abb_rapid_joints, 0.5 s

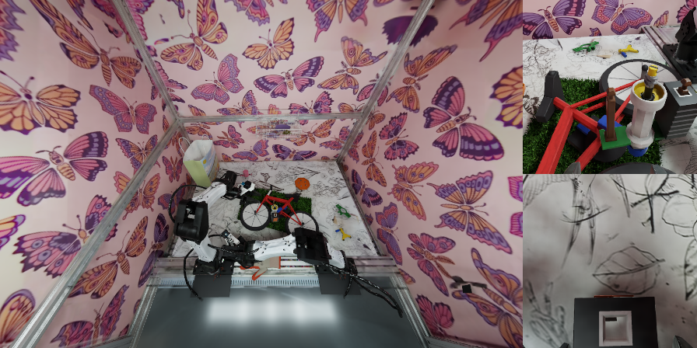R joints 89 127 90 -25 27 35, 94 210 40, 46 41 -79, 70 -71 4, 58. L joints -12 100 68 -48 75 78, 285 79 199, -14 -96 -25, -99 15 0, 41. Camera -116 49 883, 64 1 -77, 0 -100 -2
T_ROB_R: MoveAbsJ [88.9,126.7,90.1,-24.6,27.3,35.0], vmax, fine, tool0;
T_ROB_R: g_MoveTo 58.0;
T_ROB_L: MoveAbsJ [-12.3,99.6,68.4,-48.3,74.6,78.3], vmax, fine, tool0;
T_ROB_L: g_MoveTo 41.1;

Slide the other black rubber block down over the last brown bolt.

T_ROB_R: MoveAbsJ [89.1,125.8,88.5,-16.8,30.5,33.2], vmax, fine, tool0;
T_ROB_R: g_MoveTo 58.8;
T_ROB_L: g_MoveTo 39.9;
